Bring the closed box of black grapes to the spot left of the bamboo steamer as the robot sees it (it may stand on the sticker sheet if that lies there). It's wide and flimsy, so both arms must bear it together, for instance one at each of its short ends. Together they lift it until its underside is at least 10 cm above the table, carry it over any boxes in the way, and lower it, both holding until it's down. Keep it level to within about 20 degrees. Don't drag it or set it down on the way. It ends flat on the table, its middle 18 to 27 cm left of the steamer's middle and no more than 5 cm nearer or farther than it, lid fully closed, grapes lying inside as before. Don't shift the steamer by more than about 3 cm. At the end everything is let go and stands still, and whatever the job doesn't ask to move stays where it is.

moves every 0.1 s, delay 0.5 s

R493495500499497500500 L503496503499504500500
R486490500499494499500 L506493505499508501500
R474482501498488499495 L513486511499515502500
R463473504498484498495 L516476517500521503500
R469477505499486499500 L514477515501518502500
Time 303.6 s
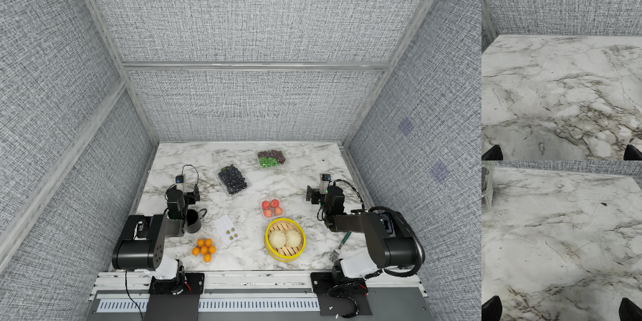C550 R592703376506544590600494496091 L435699376493536593600500507092

R466482503497485498500 L517481513500521503500
R464489499494483497500 L520487511497524503500
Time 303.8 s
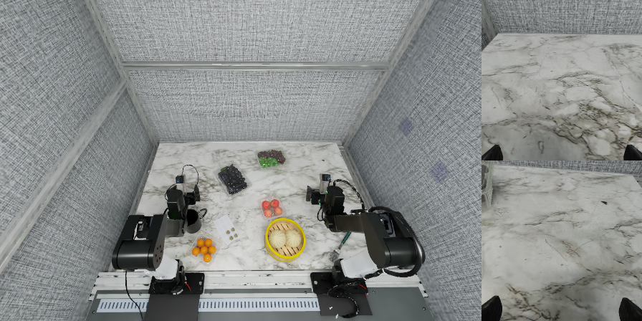C550 R591703375506546589600494497091 L436700375495538592600500505092

R456488500493480497494 L521487514496527504500
R453483501495479497494 L521486515497528505500
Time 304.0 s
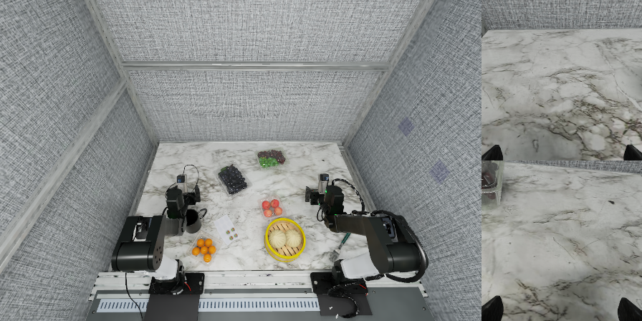C550 R585698376498545589600494505087 L437697378503538592600501496092

R453486500495478497494 L523494512496530505500
R452491498494478497500 L523503509493530505500
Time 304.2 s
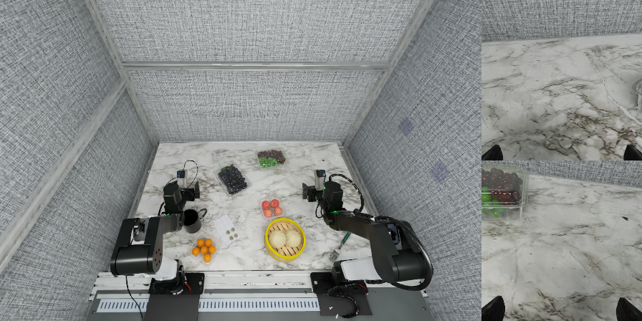C550 R582696377494546589599493510087 L438695380509538592599501490092

R453495498494478497495 L522507507493530505500
R453500498494478497500 L521505507494530505500
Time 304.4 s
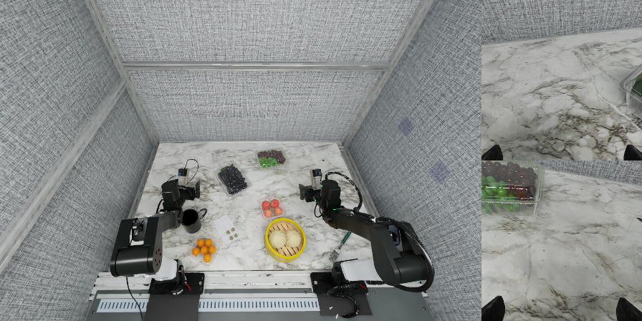C550 R576695377487550586598493519084 L440693382518540590598502479092

R454505498493478497495 L520506506494530505500
R454507497493478497500 L519507505494530505500
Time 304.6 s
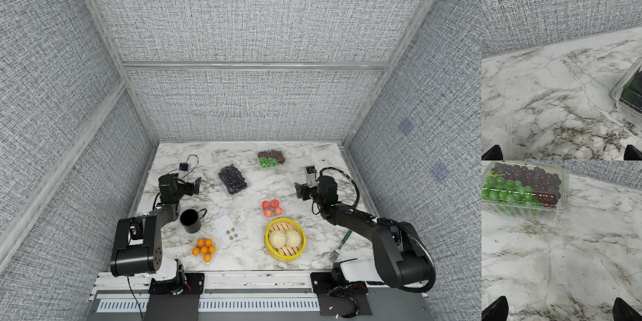C550 R569693378479551583595492529080 L443690385528541587594505467092

R454506498494478497495 L519509503493530505500
R454506497494478497500 L519511501493530505500
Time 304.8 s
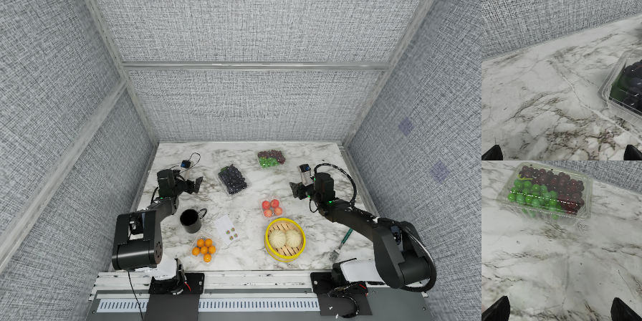C550 R562690378471553579592492539077 L445691388538545581589506455092

R456507497494478497500 L518513499492530505500
R457508497494478497500 L518514497492530504500
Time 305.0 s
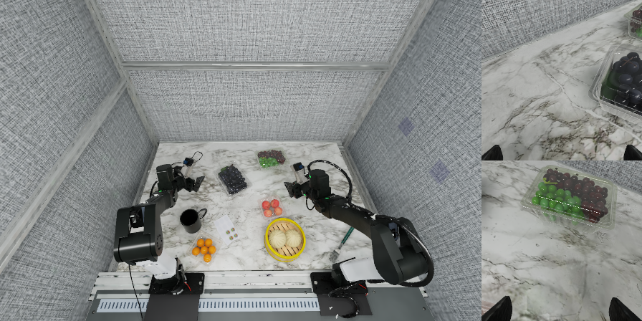C550 R554692378462557573586492551074 L448691391549549572580507441092

R458510497494478497500 L519515495491530504500
R459511496494478498500 L520515493490529504500
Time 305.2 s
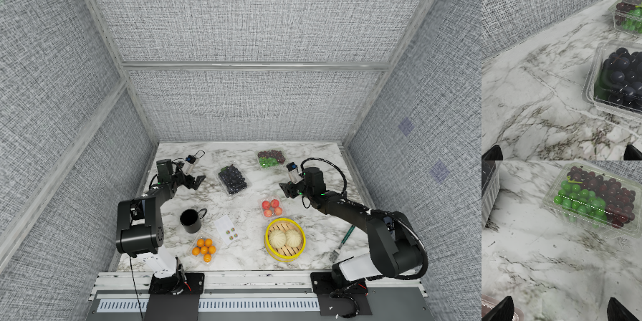C550 R549692378457559568581493558072 L449692392555552566574508433092

R460512495494479498500 L520514492490529504500
R464512494494480498500 L522513489490528503500
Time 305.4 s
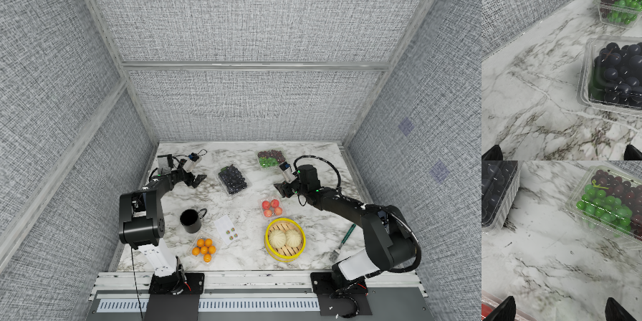C550 R541694378450563560574494567070 L451693395562557555561509422092

R472509494496484498500 L520510486491522501500
R477508494496485499500 L517509484491519500500
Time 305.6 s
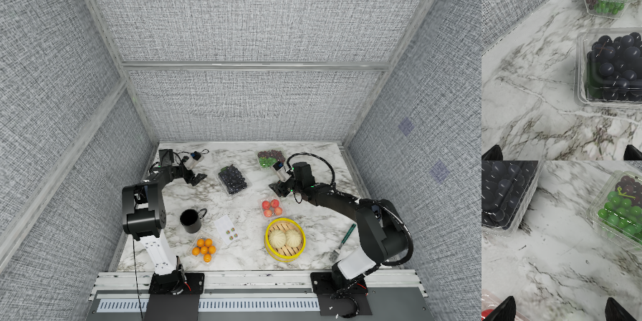C550 R536695379447564555568494573070 L452695397565560548554509416092

R480507494496487499500 L515507485491517500500
R480506496496488499500 L513506490492515500500
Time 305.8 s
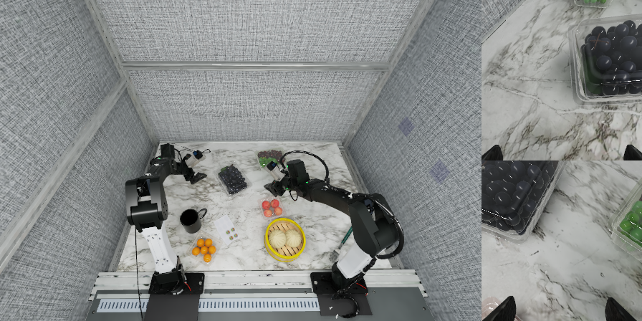C550 R529697379442567546559496580070 L453697400568565535539509409092

R481506495496489499500 L512506490492513500500
R485505494497490500500 L510506487492510500500
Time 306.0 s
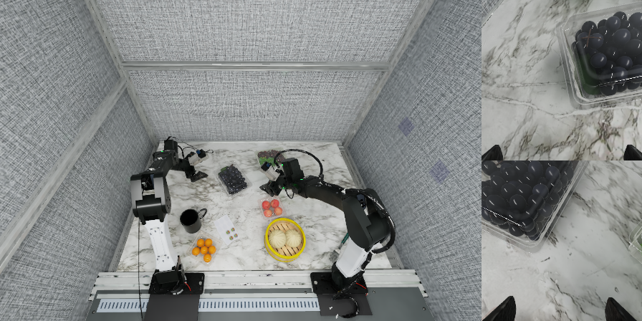C550 R526698379440568542555497584070 L455699400569567528531508405092

R487505494497491500500 L509506488492509500500
R487506495497491500500 L508506490492509501500
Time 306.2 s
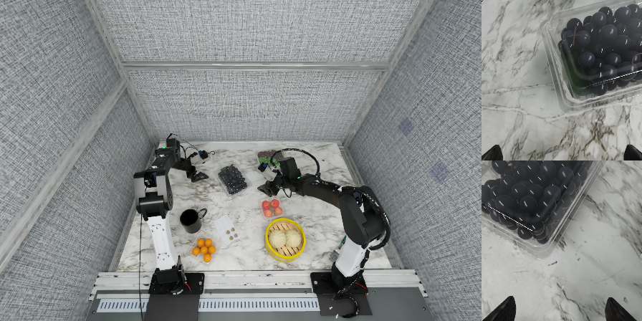C550 R524699379438569538550498586070 L457699400570568521524506403092

R485505496497491500500 L508506492493509501500
R485505496497491500500 L509507491493509501500
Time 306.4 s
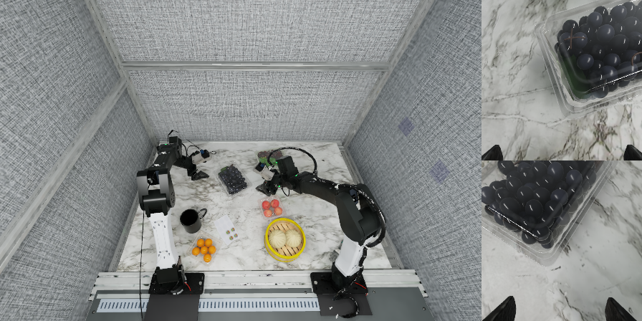C550 R521700379437570534546498589070 L458700401570569516517506402092

R488504495497493500500 L507506488493507500500
R492503495498495500500 L506505488493505499500
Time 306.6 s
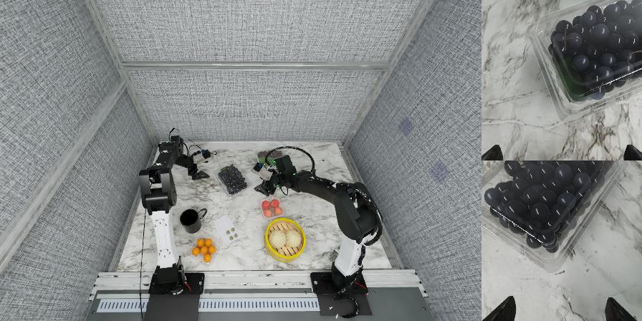C550 R520700379437570532544499590070 L459700400570570513514504401092

R494503495498496500500 L505504489494503499500
R494502495498496501500 L504503491494502498500
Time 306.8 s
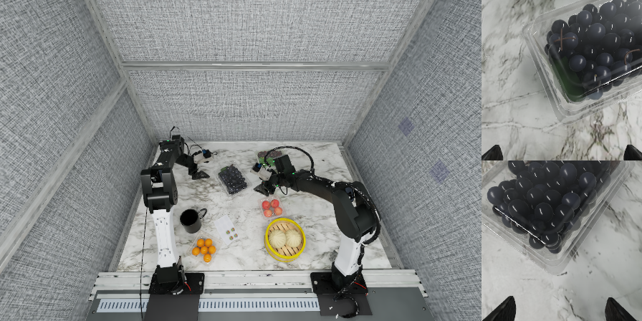C550 R519701379436571530542499591070 L459700401570571510510504401092

R494502496498496501500 L504503492495502498500
R494502496498496501500 L504503492495502498500
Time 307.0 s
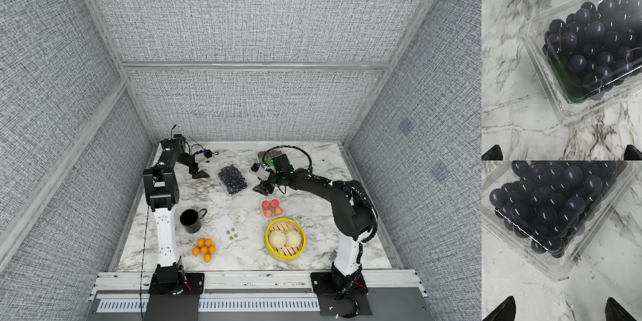C550 R518701379436571528539500592070 L460701401569572508507504400092

R495502497498497500500 L504502493496502498500
R496501497 L504501495497501498500
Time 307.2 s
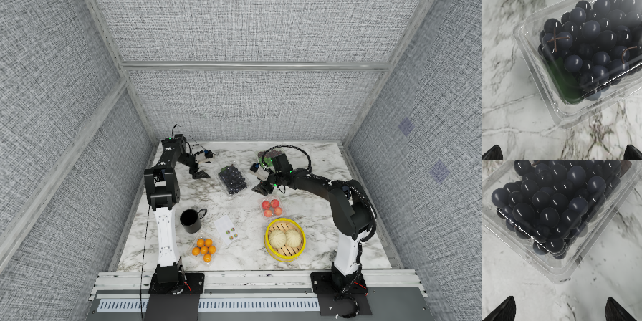C550 R518701379436571528539500592070 L460701400569572506506503400092

R498500498 L503499498
L503498499
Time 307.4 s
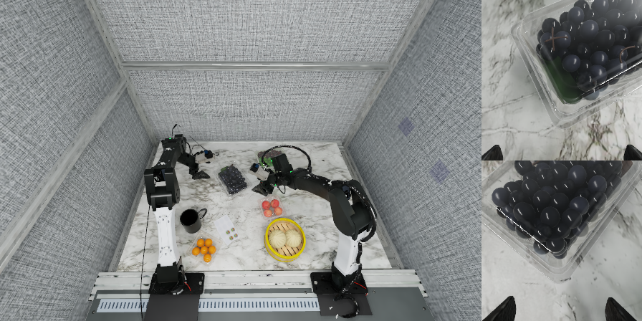C550 R517701378435571527538500592070 L460701400569572505506502400092

L502498500
L502498501
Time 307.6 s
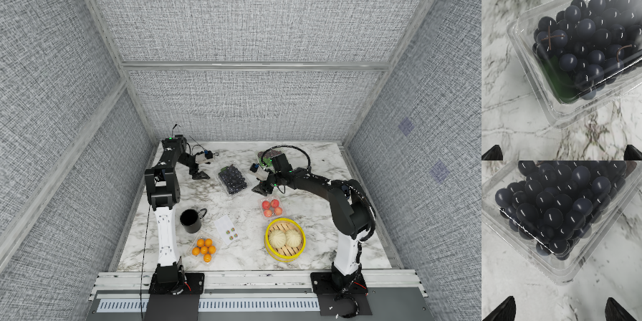C550 R516702378435572525537501593070 L460702399569572502505499400092

L501498501
hold
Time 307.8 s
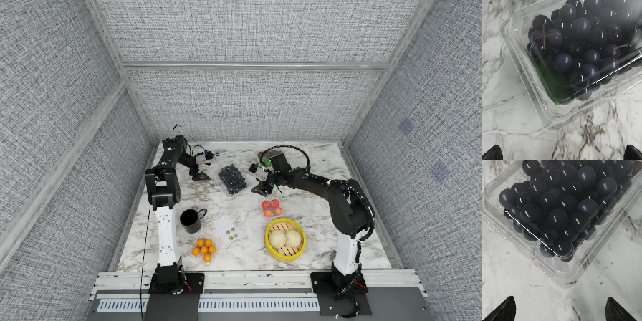C550 R516702378435572524536502593070 L460702398569572501504498400092

hold
hold
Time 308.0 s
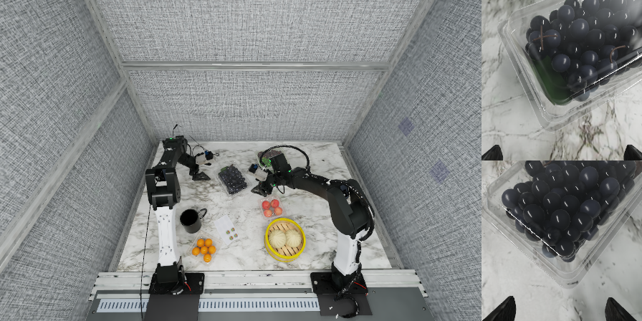C550 R516702377435572524536502593070 L461702398569572501504498400092

hold
R496506504501501501500 L507507501
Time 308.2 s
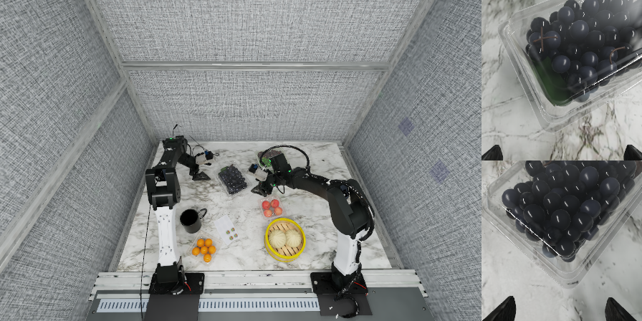C550 R516702377435572524536502593070 L461702398570571501504498400092

R491513506 L515513501
R485521509 L521523501
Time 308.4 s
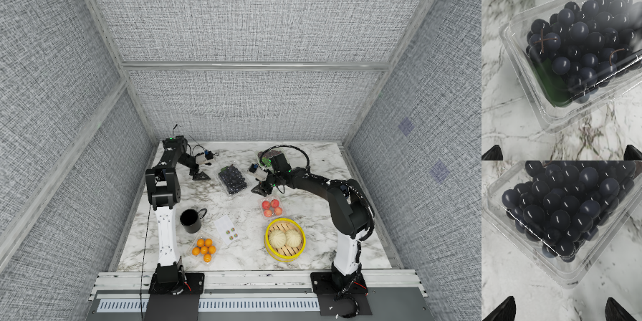C550 R516702377435572524536502593070 L461702398570571501504498400092

R480525510 L524528500
R480521511502502501500 L520526502
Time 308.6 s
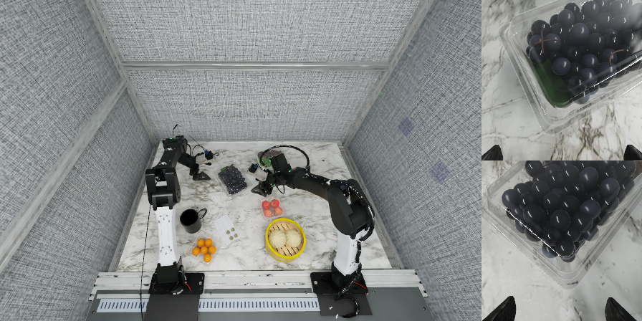C550 R516702377435572524536502593070 L461702398570571501504498400092

R482516512503503501500 L515523504502497501500
R487508512504504502500 L509516505502497501500
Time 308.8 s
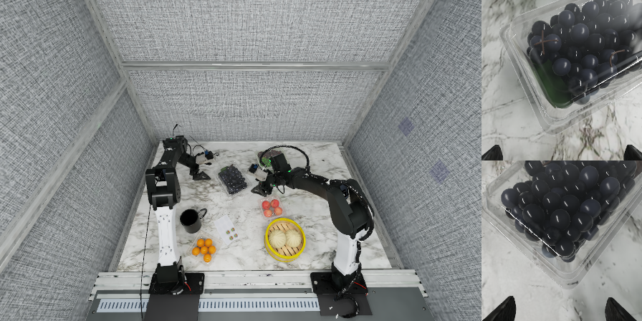C550 R515703378435572523535502593070 L462703399570571501503499400092

R491503511504504502500 L505510505502497500500
R495499509503504501476 L502504505502498500478
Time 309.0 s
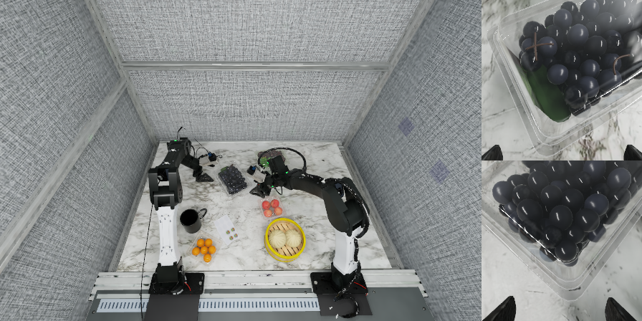C550 R513709378435573521534503594070 L467708397570571499502497400092

R498498508503503501476 L500503503501498501478
R499498506502503501488 L500503501500498501488
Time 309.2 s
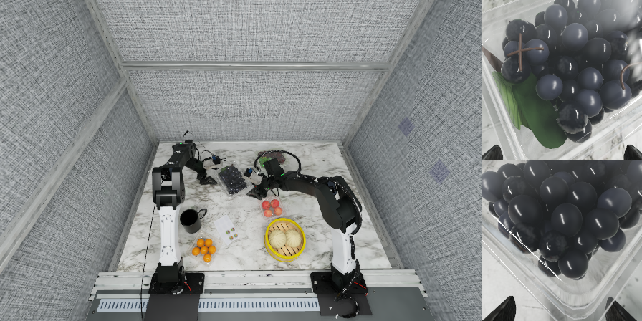C550 R509714379435573521534503594070 L471712397570571499502496400092

R498497505 L500503500
R497497505 L500503500
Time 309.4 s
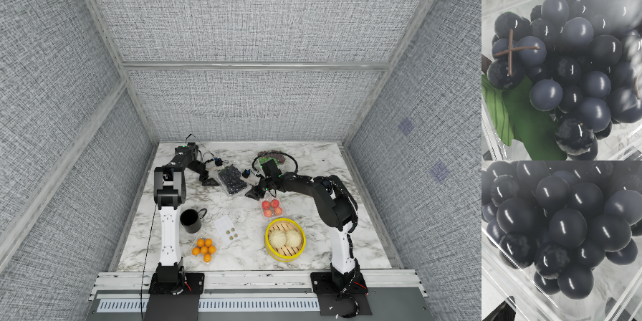C550 R508714379434572522534503594070 L471713397570571500502497400092

R497497505 L500503499
R491488507505500504500 L507497496499500498500
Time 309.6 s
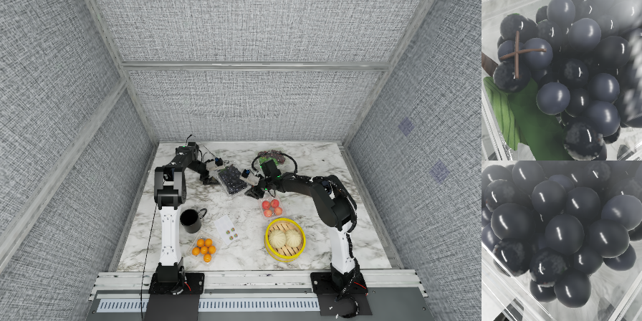C550 R508715380435572523535502594047 L471714398570571501502498400071

R486479509507499506500 L513491493498502496500
R484466509508498507500 L516477491498503495500
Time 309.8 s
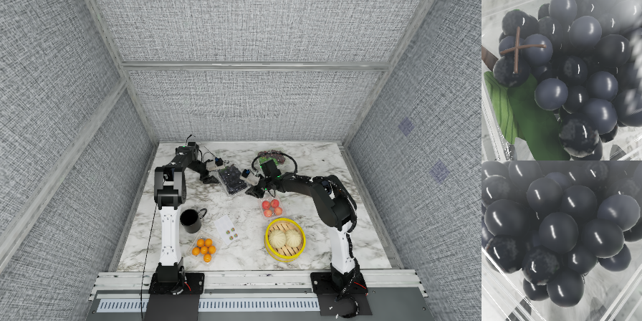C550 R508715380435572523535502594047 L471714398570571501503499400070

R482452509509498508500 L518465490498503494500
R483432508509498507500 L518444489498503494500
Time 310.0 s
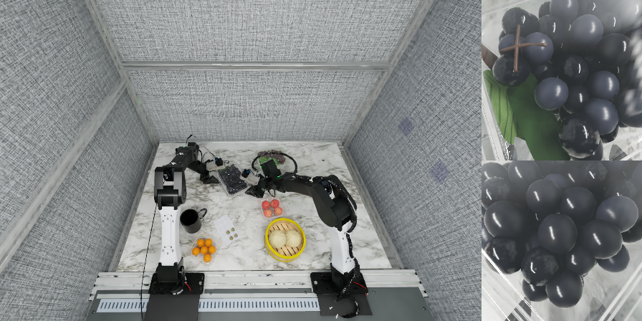C550 R508714381434572524536502593047 L472714398570571501504498400070

R483413506509498508500 L518424489498503494500
R483417506510498508500 L518430488498503494500
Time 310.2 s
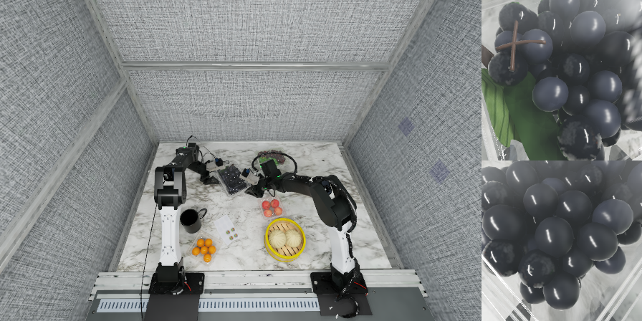C550 R508714381434571524536502593047 L472715398570571501504497400070

R483430505511497509500 L518444486499503494500
R484429497509496509500 L518442478497503494500
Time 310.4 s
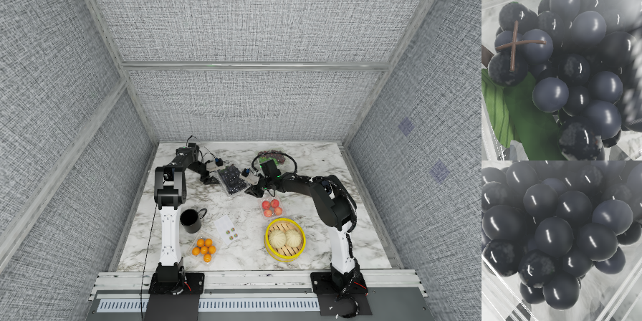C550 R508714381434572524536502593047 L472714398570571501504497400070

R484421491508496508500 L518433472495504494500
R484424492508496508500 L518437474496504494500
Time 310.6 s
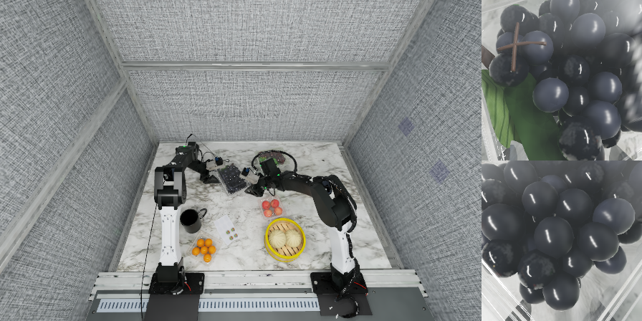C550 R508707382436573524537502593047 L472707399570571501504497400070

R485420487510497509500 L518433469498504494500
R485425480509497509500 L517436462498504494500
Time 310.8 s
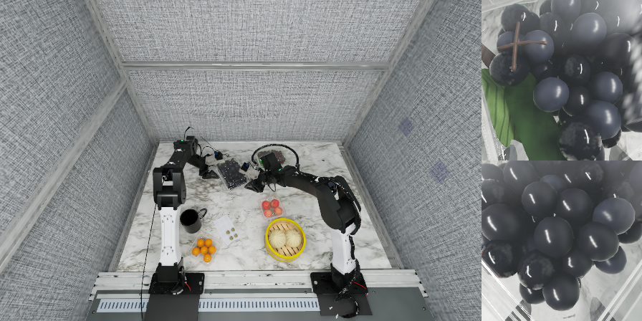C550 R508701382435572525537501593047 L471701400570571503505500400070

R485439483508497508500 L517450465497504494500
R485452489508497507500 L518463471496504494500
